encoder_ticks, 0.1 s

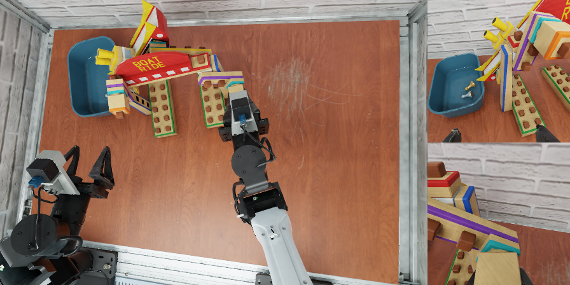R joints 23 101 45 46 8 2, 467 -137 179, 95 24 -18, 24 -97 -2, 31. L joints -42 64 43 -7 -41 -14, 322 158 247, 93 4 -35, 1 -100 -8, 61. Camera 318 -181 696, 9 17 -98, 7 -98 -17
2305,3194,2561,2569,2138,2071,31,1570,2780,2540,1973,1579,1888,61

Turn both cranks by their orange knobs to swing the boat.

2305,3194,2561,2569,2139,2071,0,1487,2897,2654,1937,1431,1840,62
